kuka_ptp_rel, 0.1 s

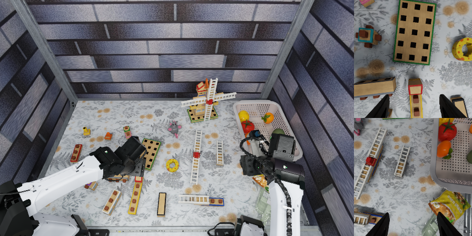R joints -18 51 58 -64 -14 -22, 223 -332 205, 57 7 -82, 14 -99 1, 61. L joints -45 79 58 -47 -13 -34, 245 114 115, 41 -9 -91, -16 -99 3, 66. Camera -120 -59 874, 64 0 -77, 0 -100 0

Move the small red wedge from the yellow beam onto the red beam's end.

R: PTP_REL {A1 0.03, A2 -0.07, A3 -0.09, A4 0.07, A5 0.05, A6 -0.01}
R: GRIP(59.6)
L: PTP_REL {A1 0.09, A2 1.22, A3 0.25, A4 0.20, A5 0.71, A6 0.01}
L: GRIP(65.0)
